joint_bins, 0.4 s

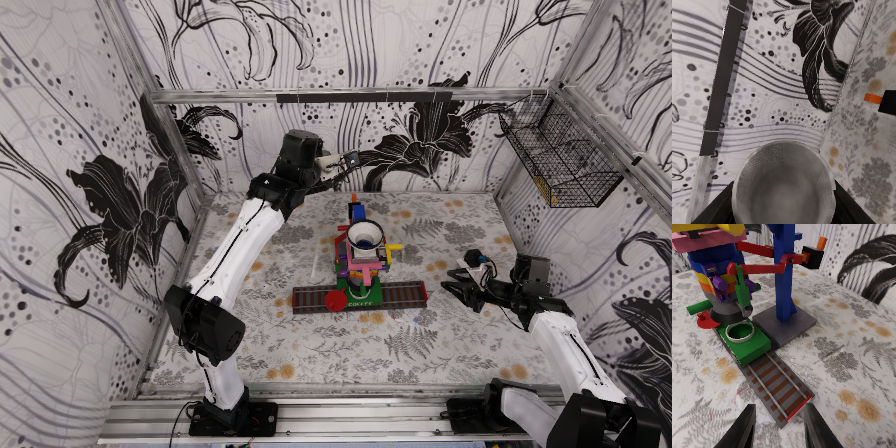R joints -12 60 35 -23 -55 -42, 274 -226 186, 55 72 -43, 79 -61 -1, 36. L joints -24 104 115 -37 -7 60, 487 93 392, 87 -25 -42, -48 -28 -83, 59. Camera -129 58 897, 64 0 -77, -1 -100 -1

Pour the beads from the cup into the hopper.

128 128 128 128 128 128 100 140 134 117 135 129 109 53
